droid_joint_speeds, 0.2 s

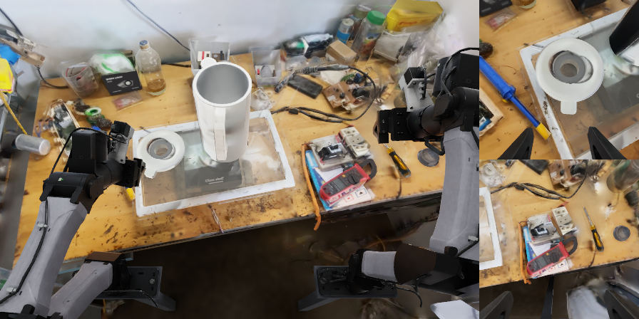R joints -13 77 100 -84 -4 -12, 278 -355 317, 47 -2 -88, 1 -100 3, 92. L joints -4 53 46 -43 7 6, 263 274 176, 62 -16 -77, -23 -97 2, 57. Camera -127 9 903, 49 -1 -87, -1 -100 1

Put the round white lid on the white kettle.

[0.00, 0.00, 0.00, 0.00, 0.00, 0.00, 0.00, -0.06, -0.05, -0.29, 0.34, 0.00, 0.00, 0.39]
